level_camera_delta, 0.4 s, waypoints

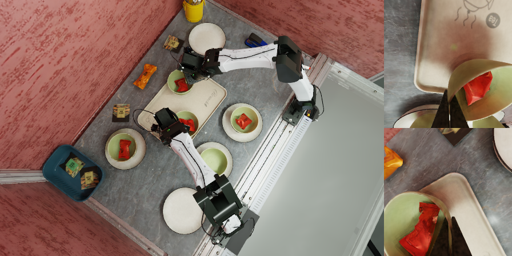R -6 878 422, -29 91 29, 89 14 44, 8. L -48 874 140, 6 99 14, 31 -15 94, 6. Camera 930, 0 98 20, 100 0 0

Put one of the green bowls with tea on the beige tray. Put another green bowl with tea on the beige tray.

R501497500500501500515 L500497500501501500517
